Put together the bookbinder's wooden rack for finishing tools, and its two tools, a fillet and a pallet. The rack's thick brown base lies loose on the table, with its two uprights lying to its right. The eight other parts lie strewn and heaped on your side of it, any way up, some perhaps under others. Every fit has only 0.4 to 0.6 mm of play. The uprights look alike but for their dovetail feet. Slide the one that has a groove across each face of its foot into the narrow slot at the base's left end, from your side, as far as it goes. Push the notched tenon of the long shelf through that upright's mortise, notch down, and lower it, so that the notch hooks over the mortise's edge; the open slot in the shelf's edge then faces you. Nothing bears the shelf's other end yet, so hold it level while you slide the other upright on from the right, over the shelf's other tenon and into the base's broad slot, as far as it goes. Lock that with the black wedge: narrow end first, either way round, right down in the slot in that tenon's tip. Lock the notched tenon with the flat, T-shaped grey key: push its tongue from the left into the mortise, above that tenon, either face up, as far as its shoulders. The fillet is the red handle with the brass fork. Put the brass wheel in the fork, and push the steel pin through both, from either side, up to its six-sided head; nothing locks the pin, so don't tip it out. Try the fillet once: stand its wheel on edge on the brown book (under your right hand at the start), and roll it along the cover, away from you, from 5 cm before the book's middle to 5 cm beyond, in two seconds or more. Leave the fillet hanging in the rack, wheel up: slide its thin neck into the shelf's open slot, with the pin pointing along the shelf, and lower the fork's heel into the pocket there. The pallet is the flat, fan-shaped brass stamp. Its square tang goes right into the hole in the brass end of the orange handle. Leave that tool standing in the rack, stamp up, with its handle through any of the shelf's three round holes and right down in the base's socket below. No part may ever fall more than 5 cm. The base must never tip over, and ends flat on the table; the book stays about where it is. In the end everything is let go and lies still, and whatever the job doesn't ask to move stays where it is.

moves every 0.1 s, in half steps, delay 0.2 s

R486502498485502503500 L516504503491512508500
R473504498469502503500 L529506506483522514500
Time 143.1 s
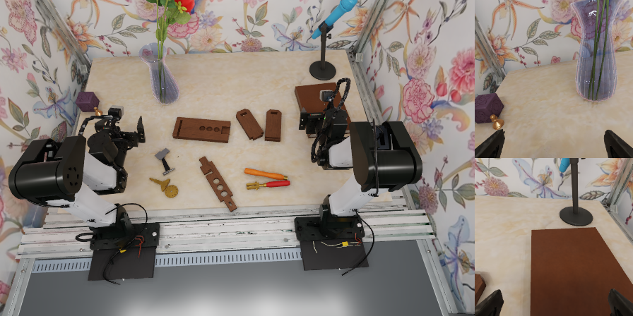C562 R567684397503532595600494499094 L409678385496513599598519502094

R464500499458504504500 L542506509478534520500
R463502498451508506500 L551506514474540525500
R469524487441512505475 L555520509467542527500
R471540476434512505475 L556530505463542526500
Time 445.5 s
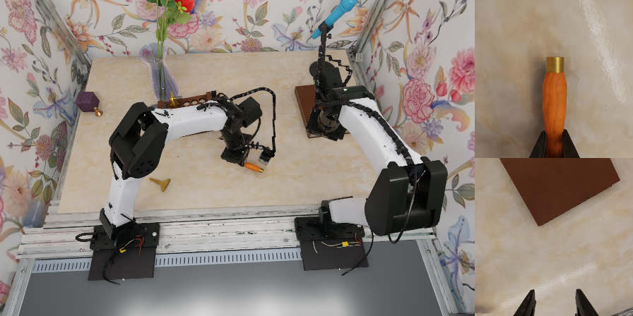C562 R564675366513595530593500462035 L499702354520597486454497411016

L421474523502540494490
L431476518502538494490
L441476508501534496490
L459484502501526496490
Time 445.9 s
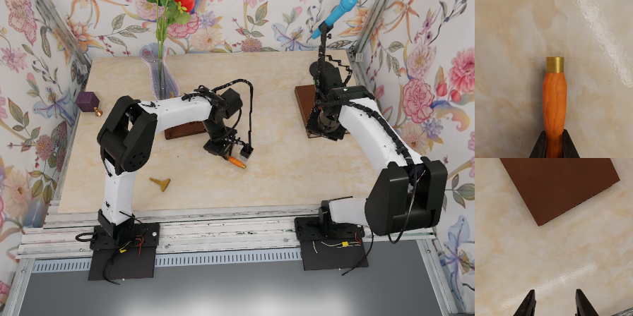C562 R564675366513595530593500462035 L488702359519597484443497418016

L472490500501520496490
L478496495501514496490
L486492498501510496490
L493492502502506494490
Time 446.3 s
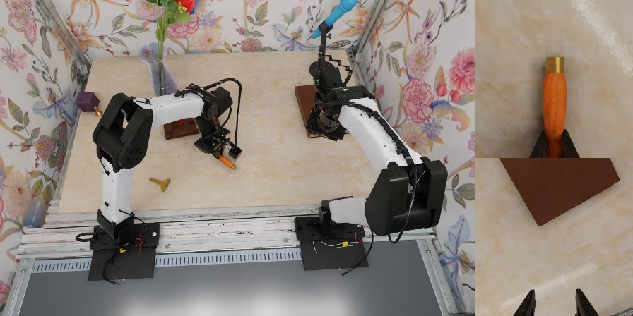C562 R564675366513595530593500462035 L483704359517597481435497424016

L498492506504504495490
L497498503502504494490
L496500502
L496502502
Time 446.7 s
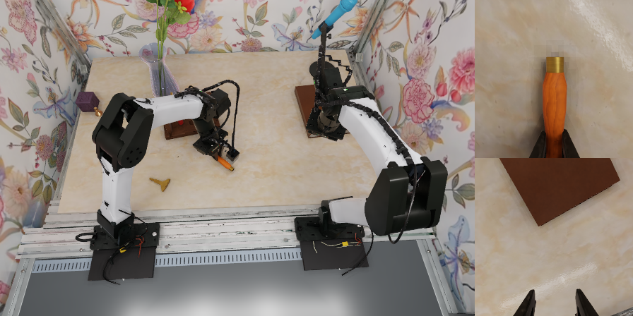C562 R564675366513595530593500462035 L482706359517597482433498426016

hold
hold
L496498502
L496498502
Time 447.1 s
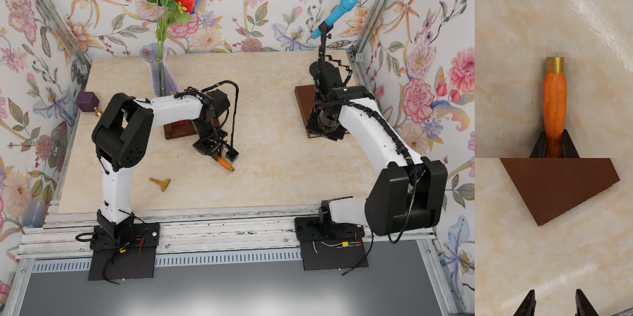C562 R564675366513595530593500462035 L482706359519596481433499426016

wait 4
L496498502502502501521
L497498500502502501521
L496498502502500501517
L496498499
L496496499
L496496499
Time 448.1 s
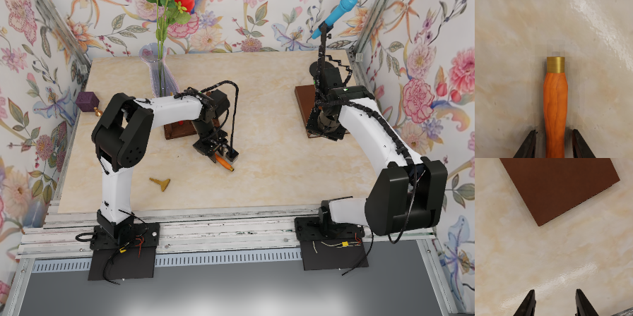C562 R564675366513595530593500462035 L482707359519596482433499426035

L501468498
L505442497502500504500
L520432485511500515500
L533430476523500522500
L539440462531498531500
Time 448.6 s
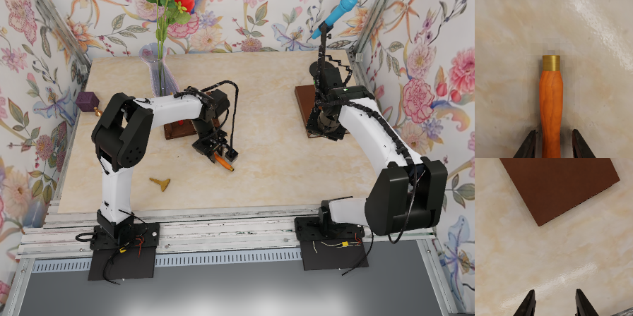C562 R564675366513595530593500462035 L483702359515598484432498426035

L536454460533496535500
L529460472536490538500
L524462478538488539500
L521466481538488539500
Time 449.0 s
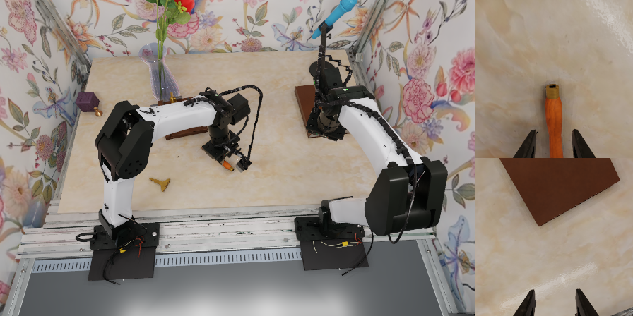C562 R564675366513595530593500462035 L490697352501600497429499430035

L515476482533488538500
L504490485526488535500
L492506494521488528500
L489512501516490521500
